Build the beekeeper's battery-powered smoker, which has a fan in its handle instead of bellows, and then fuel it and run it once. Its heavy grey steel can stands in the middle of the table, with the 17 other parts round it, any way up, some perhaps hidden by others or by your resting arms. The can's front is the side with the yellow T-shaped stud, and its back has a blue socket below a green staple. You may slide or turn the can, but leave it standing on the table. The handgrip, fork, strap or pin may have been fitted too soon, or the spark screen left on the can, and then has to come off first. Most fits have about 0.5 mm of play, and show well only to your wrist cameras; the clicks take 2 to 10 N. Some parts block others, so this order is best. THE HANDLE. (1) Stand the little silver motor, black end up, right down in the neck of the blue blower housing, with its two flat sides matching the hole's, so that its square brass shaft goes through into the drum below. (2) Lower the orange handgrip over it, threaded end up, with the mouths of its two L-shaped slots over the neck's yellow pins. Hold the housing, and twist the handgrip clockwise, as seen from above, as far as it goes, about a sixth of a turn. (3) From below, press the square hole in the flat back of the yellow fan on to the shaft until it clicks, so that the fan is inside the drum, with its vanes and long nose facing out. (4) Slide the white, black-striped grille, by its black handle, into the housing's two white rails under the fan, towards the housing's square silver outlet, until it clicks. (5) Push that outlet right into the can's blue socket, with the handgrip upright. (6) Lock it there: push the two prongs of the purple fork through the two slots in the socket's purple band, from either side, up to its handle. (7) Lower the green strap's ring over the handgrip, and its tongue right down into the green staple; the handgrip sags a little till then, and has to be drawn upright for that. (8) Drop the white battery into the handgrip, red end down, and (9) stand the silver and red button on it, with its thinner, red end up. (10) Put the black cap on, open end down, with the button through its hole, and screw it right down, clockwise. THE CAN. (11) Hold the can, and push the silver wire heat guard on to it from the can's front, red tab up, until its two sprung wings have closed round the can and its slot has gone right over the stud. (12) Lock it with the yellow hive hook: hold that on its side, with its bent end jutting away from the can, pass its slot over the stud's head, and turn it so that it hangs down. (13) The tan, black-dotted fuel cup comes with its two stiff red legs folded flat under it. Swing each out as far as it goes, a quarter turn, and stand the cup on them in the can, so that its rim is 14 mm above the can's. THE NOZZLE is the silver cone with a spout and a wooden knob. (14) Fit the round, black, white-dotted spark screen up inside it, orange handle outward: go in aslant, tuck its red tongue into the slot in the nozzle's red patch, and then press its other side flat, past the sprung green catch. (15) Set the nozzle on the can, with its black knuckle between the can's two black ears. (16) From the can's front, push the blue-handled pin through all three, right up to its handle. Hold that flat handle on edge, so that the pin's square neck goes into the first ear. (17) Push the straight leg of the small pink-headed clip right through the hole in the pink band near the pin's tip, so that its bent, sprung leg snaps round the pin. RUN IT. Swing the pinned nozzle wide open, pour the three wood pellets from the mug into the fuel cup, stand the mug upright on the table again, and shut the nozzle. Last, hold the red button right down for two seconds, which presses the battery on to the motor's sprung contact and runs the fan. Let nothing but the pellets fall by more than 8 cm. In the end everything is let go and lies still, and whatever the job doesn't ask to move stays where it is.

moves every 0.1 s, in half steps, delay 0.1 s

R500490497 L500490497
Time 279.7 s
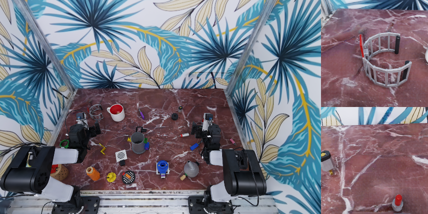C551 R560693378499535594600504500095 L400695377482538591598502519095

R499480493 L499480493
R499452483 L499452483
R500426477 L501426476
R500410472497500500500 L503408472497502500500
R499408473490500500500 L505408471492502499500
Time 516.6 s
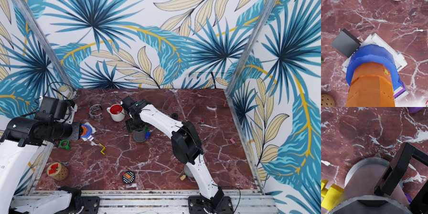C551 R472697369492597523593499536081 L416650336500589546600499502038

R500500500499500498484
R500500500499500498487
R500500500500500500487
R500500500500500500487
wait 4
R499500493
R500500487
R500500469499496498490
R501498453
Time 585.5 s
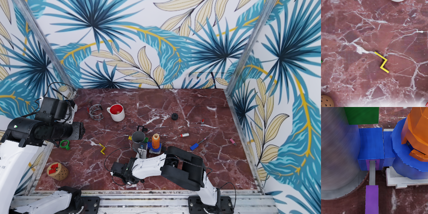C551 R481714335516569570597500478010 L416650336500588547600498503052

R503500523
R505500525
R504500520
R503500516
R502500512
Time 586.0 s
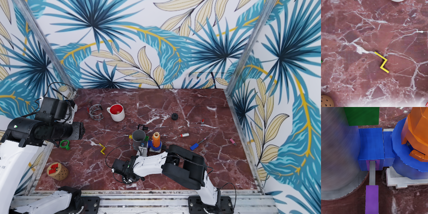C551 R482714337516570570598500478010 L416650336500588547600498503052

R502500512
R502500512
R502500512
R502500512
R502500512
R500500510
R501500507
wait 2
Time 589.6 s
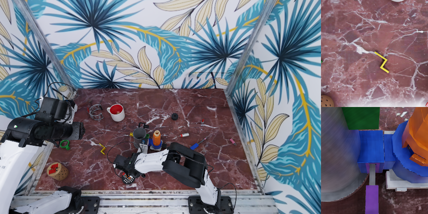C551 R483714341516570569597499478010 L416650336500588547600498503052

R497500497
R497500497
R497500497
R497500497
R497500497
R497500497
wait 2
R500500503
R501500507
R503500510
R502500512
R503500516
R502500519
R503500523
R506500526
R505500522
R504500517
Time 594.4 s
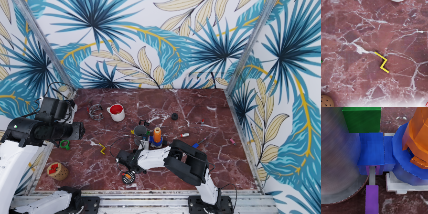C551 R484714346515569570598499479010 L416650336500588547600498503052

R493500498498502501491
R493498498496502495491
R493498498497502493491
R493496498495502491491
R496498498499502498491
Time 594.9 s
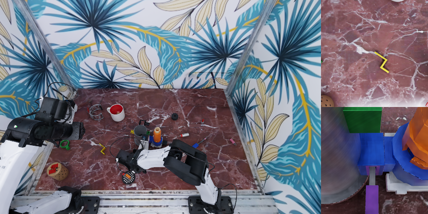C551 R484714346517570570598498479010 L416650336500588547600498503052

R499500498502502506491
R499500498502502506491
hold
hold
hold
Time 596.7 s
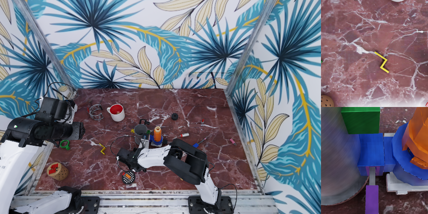C551 R484714347516570570598500478010 L416650336500588547600498503052

R502500506
R502500506
R502500506
R501500504
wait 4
R499500506
R500498513
R500496513501500504491
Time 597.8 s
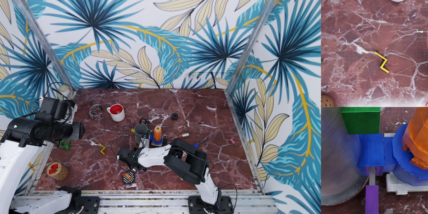C551 R484714348516570570598499478010 L416650336500588547600498503052

R502494509500500510491
R503496503501500507491
R504498499500500503491
R500500500499500496491
R502502499498502488491
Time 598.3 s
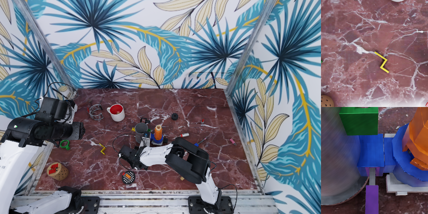C551 R485714350515570570598500479010 L416650336500588547600498503052

R499504498498502491491
R497506500501502494491
R496506501503502503491
R493508501503502510491
R493506501503502510491
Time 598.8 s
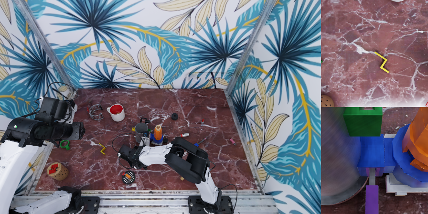C551 R485714350516570569598498479010 L416650336500588547600498503052

R492504499503502510491
R490502498500502503491
R490500498499502496491
R490498498498502491491
R490496498498502491491
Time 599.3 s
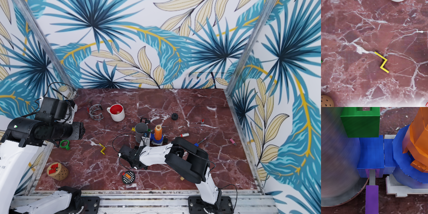C551 R485714350516570570598499479010 L416650336500588547600498503052

R493500498502500499491
R496502498504500505491
R496502498504500505491
R497502497
R499502496
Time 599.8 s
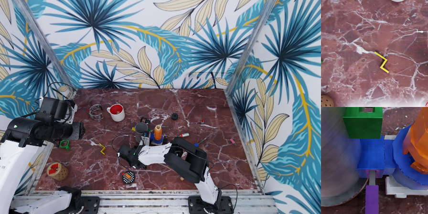C551 R485714350517570569598498478010 L416650336500588547600498503052

R499502496
R498502494
R498502494
R498502494
R498502494
R498502494
R499502496
R499502496
R499502496
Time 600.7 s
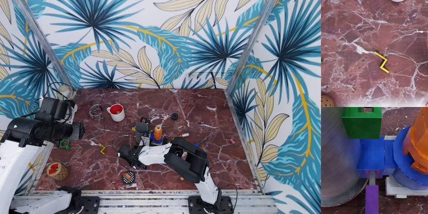C551 R485714350517570570598498478010 L416650336500588547600498503052

R499502496
R499500496 L507508505502510499536
R499500496 L514514511505518496536
R499500496 L531532526510538490520
R499500496 L549542538514556486500
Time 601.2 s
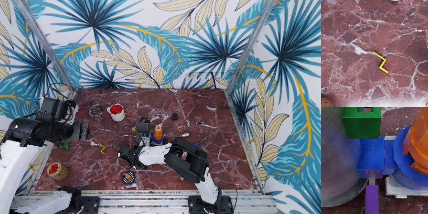C551 R485714350517570570598499478010 L416651337502588547600498500086

R499500496 L567550554519574479500
R497500497 L583550564525590474500
R497500497 L591550571531598472500
R495500497 L598548573534602470500
R497500497 L599546572536604468500
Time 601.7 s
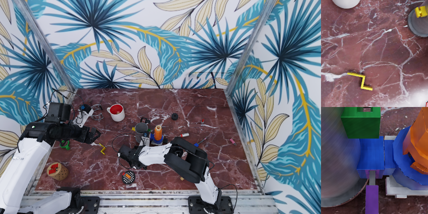C551 R485714350517570570597499478010 L425666345532584543590487459087

R497500497 L598542570538606467500
R496500498 L594542565539604466500
R496500498 L592542559538602464500
R497500497 L586534552538596464500
R497500497 L581520550538592464500
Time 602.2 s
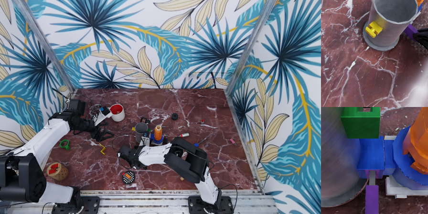C551 R485714350517570570597499478010 L440683357566572520548479415087

R497500497 L574510540536582465500
R497500497 L568510527530574468500
R497500497 L560510508523562471500
R496500498 L552508501514554473500
L545506495510546477500
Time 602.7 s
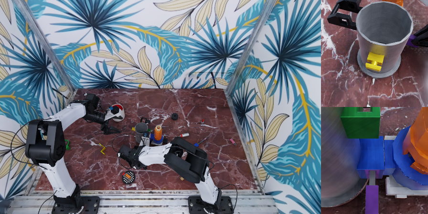C551 R485714350517570570597499478010 L450690369579561499504492400087

L541504493505540478500
L539504484501530482500
L536502481497524484500
L536500478494516487500
L535500482493510488500
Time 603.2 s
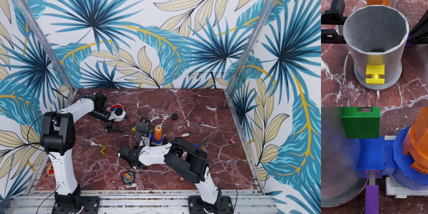C551 R485714350517570570597499478010 L455694371581557487484500401087

L530498483490506488500
L526500484491502489500
L521500488491502489500
L517500486490502490500
L516498485488502489500
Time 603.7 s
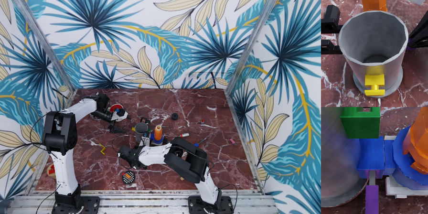C551 R485714350517570570597499478010 L458694370581557485481502402087

L516498485487502490500
L516498485487500490500
L515498483487500490500
L515498483487502490500
L515498483487502490500
L515498483487502490500
L515498483487502490500
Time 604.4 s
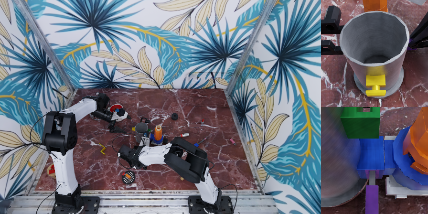C551 R485714350517570570597499478010 L458694371581557486481502402087

L515498483487502490500
L515498483487502490500
L515498483487502490500
L515498483487502490500
L513500484488500492500
L508498488493500495500
L504498492
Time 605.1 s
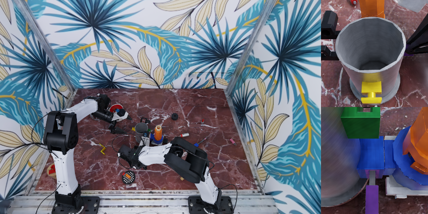C551 R485714350517570570597499478010 L459694369583553483481499402088

L501500494
L501500494
L501500494
L501500494
L501500494
L501500494
hold
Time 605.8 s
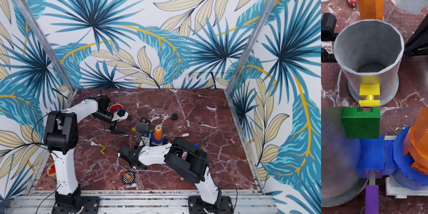C551 R485714350517570570597499478010 L459695369583553482480498402088

hold
L500496500
L501496502
L508500501500500500500
L517504499
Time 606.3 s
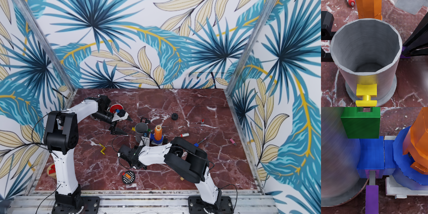C551 R485714350517570570597499478010 L460695368583553482481497402088

L524508498
L527512499500502500500
L525512503
L524512504
L525518503
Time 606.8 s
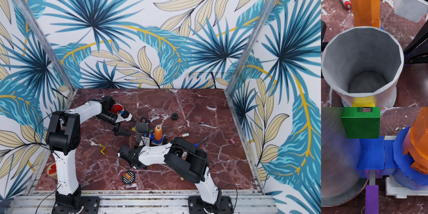C551 R485714350517570570597499478010 L465697367583552480479496402088

L525520503
L525518503
L525516505
L516512507
L515510509
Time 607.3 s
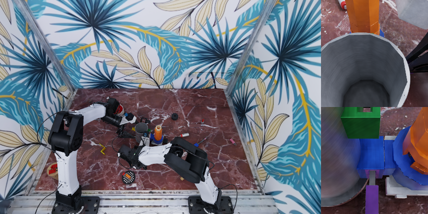C551 R485714350517570570597499478010 L469700365583552479479495402088

L513512507
L515514503
L515512503
L517512505
L515512506
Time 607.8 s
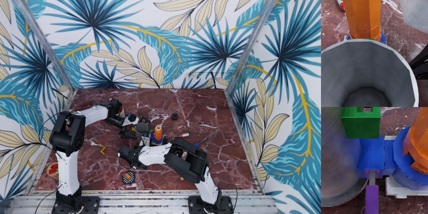C551 R485714350517570570597499478010 L473701365583552480479495402088

L512512506
L506508508
L502506509
L499506508
L499506508
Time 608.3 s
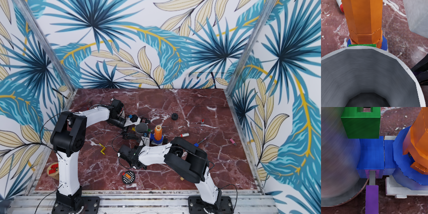C551 R485714350517570570597499478010 L475702365583552480479495402088

L498506507
L499506506
L499506506
L498506504
L498506504
L498506504
L498506504
L498506504
L498506504
L498506504
L498506504
L498506504
L498506504
L498506504
L498506504
L498504504
L498504504
L498502504
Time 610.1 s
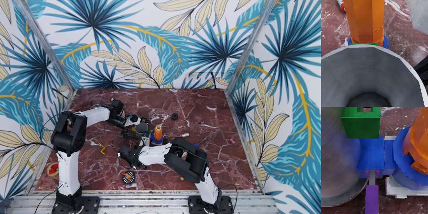C551 R485714350517570570597499478010 L475703365583552480480496402088

L498502504
L498502504
L498502504
L498502504
L498500504
L498498504
L500498503
L501498504
L501498504
L501496504
L501496504
L501496504
L501496504
L501496504
L501496504
L501496504
L500496503
L505498503
L511502501
L508502501
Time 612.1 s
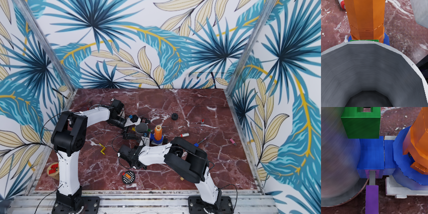C551 R485714350517570570597499478010 L475703365583553481480496402088

L507502499
L507502497
L505502496
L505502493
L503502495
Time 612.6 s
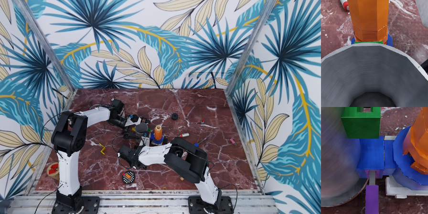C551 R485714350517570570597499478010 L475703366583552481480497402088

L503502495
L503502495
L505502493
L503502495
L503502495
L503502495
L502502496
L502502496
L503502495
L503502495
L502502496
L502502496
L502502496500500500470
L502502496500500500470
L502502496499500498484
L502502493497500500487
L502502493497500500487
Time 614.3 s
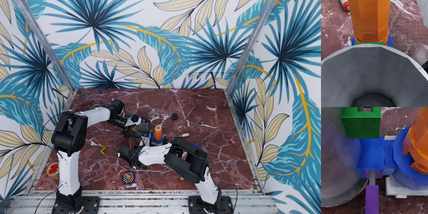C551 R485714350517570570597499478010 L475703366583553482480497402072

L502502493497500500487
L502502493
L502502493
L502502493
L502502493
L501502494
L501502494
L501502494
L501502494
L501502494
L501502494
L501502494
L501502494
L501502494
R501500504 L501502494
R502500509501500502491 L501502494
R503502513 L501502494
R501502517 L501502494
R502502522504500502491 L501502494
R503502526 L501502494
R502502524505500503491 L501502494
R500502523504500505491 L501502494
R501502520504500505491 L501502494
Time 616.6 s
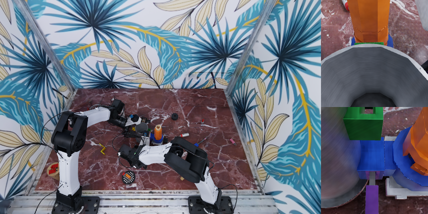C551 R485714351517569570598497479010 L476703367583552482481497402072

R501502520504502505491 L501502492
R501502520504502505491 L501502492
R501502520504502505491 L501502492
R501502520504502505491 L501502492
R501502520504502505491 L501502492
R499502518504502505491 L501502492
R499502518504502505491 L501502492
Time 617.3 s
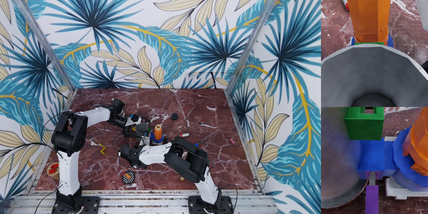C551 R485714351517569570598497479010 L476703367583552482481497402072

R498502517502502506491 L500502490
R500502516504502505491 L500502490
R500502516502502506491 L500502490
R500502516502502506491 L501502489
R499502514502502506491 L501502489
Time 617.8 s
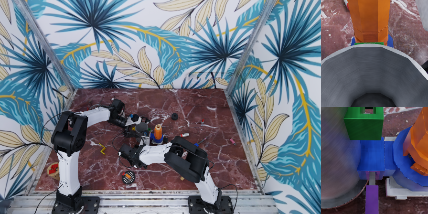C551 R485714352517569570598497479010 L476703367584552483482497402072

R499502514502502506491 L501502489
R499502514502502506491 L501502489
R499502514502502506491 L501502489
R499502514502502506491 L501502489
R499502514502502506491 L501502489
R499502514502502506491 L500502490
R499500508503502503514 L500502490
R498500501501500502511 L500502490
R499498496500500500509 L500502490
R499498483 L500502490
R499498480 L500502490
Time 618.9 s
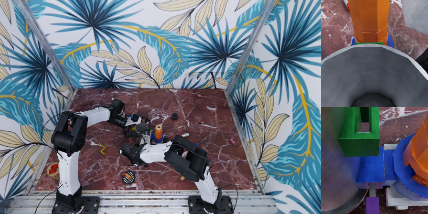C551 R486714354517568571597499477020 L476703367584552483481498402072

R501500482 L500502490
R501500482 L500502490
R501498482 L500502490
R501500482 L500502490
R501500482 L501502492
R501500482 L499502493
R501500482 L499502493
R501500482 L499502493
R499500483 L499502493
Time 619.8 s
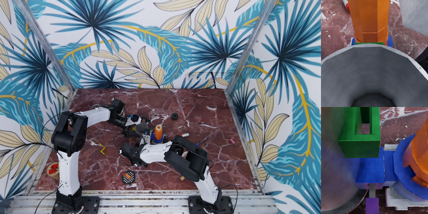C551 R486714354517568571597499478020 L476703367584552483481498402072

R500498487 L499502493
R501498492 L499502493
R502496496 L499502493
R500496497 L499502493
R500496497 L501502494
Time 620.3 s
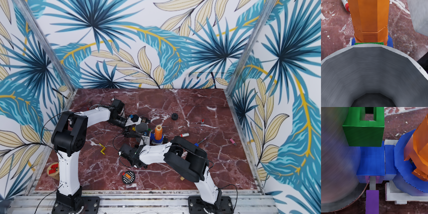C551 R485714352517569571598497479020 L476703366584552482480498402072

R500496497 L499502496
R499496498
R500496497
R500496497
R500496497
R500496497
R500496497
R497496490
R495498481
R494498474
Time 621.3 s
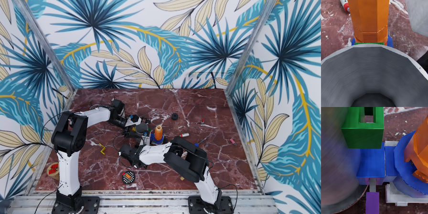C551 R485714351517569571598498478020 L476703366584552482480498402072

R496498473
R498498476
R499496480
R500496484
R500496484
